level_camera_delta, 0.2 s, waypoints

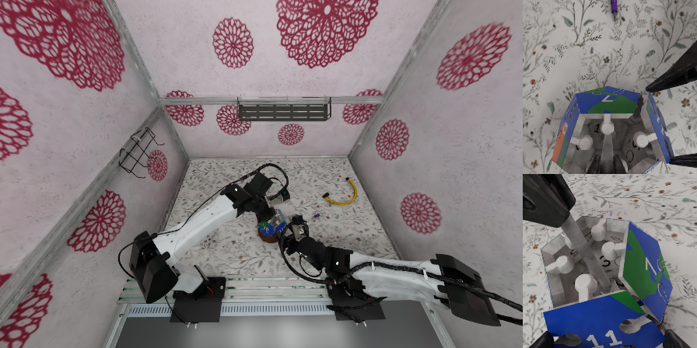R 92 667 243, -55 45 71, 84 28 47, 76. L 44 602 295, 51 84 17, 32 0 -95, 10. Camera 799, 0 77 64, 100 0 0

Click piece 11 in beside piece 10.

R499499501500501501459 L490519490493500507490
